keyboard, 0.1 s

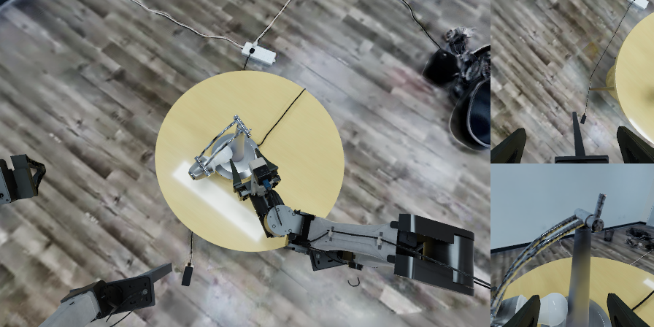R 50 592 188, -39 3 92, 92 -3 40, 65. L -374 472 111, -7 89 46, 98 -1 17, 92. Camera 775, 8 96 28, 100 -8 0

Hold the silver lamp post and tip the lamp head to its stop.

R> a1
